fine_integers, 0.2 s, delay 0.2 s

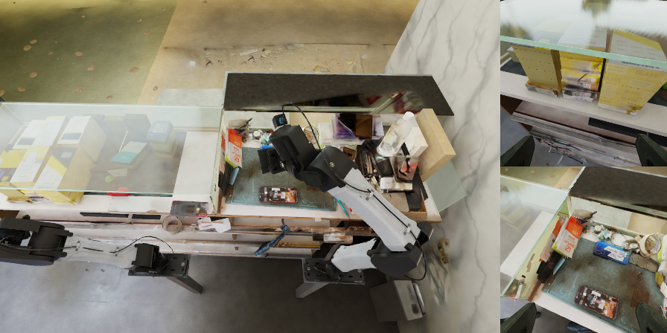R 260 -87 353, 73 26 -63, 35 -94 1, 91. L 96 796 139, 90 22 -38, 25 -97 3, 92. Camera -178 -28 940, 54 2 -84, 3 -100 -1
26006,-8744,35328,-26737,-4900,-12673,9122,9591,79650,13853,-24939,-3468,-16797,9173

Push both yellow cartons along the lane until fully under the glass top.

done
